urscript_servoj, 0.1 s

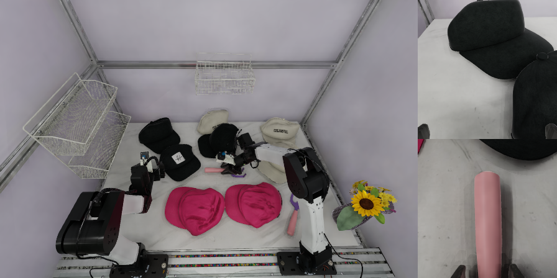R joints 22 127 85 -28 -41 -61, 393 -25 19, -2 70 -71, 100 2 -1, 35. L joints 1 92 21 48 -8 2, 390 328 80, 91 14 -39, 12 -99 -7, 94. Camera -56 60 796, 64 -1 -76, -1 -100 1
servoj([0.3851, 2.2217, 1.4827, -0.4891, -0.7215, -1.0695]) # right
rq_move(159) # right
servoj([0.0101, 1.5975, 0.3729, 0.8297, -0.1471, 0.0293]) # left
rq_move(0) # left

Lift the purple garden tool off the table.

servoj([0.3838, 2.2329, 1.4919, -0.4898, -0.7221, -1.0734]) # right
rq_move(172) # right
